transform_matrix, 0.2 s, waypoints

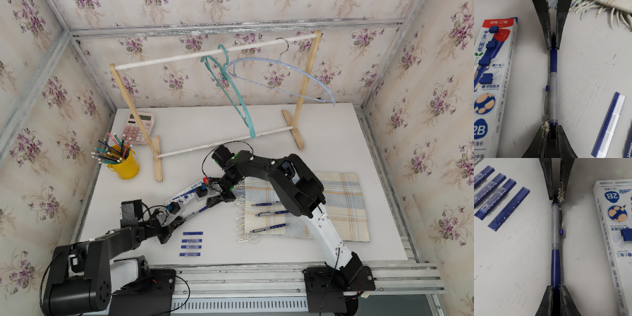R 259 108 14, -40 60 -69, 84 54 -2, 8. L 197 209 17, 43 -65 -62, -84 -54 -1, 10. Camera -129 -7 923, 54 1 -84, -1 -100 -2
right matrix: -0.365 0.842 -0.396 0.259 0.591 0.539 0.600 0.108 0.719 -0.015 -0.695 0.014; gripper: 0.008
left matrix: 0.330 -0.839 0.432 0.197 -0.527 -0.544 -0.654 0.209 0.783 -0.012 -0.622 0.017; gripper: 0.010

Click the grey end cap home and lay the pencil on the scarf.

right matrix: -0.365 0.844 -0.394 0.257 0.596 0.537 0.598 0.107 0.716 -0.017 -0.698 0.012; gripper: 0.000
left matrix: 0.353 -0.841 0.410 0.193 -0.531 -0.541 -0.652 0.207 0.770 0.013 -0.638 0.016; gripper: 0.022
